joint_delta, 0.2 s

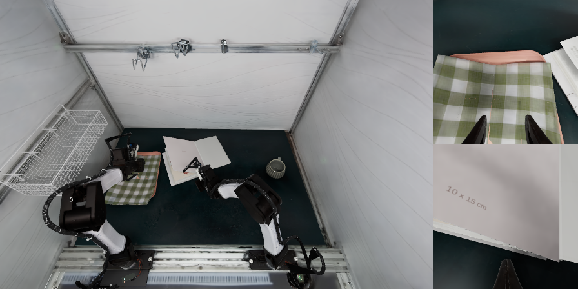R joints 42 116 60 16 5 3, 379 29 30, 61 45 -65, 60 -80 1, 0. L joints 9 99 55 -3 6 7, 440 357 84, 69 0 -73, 0 -100 0, 44. Camera -106 -63 915, 63 0 -78, 0 -100 0

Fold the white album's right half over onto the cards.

R494515499507493500500 L500500500500500500501
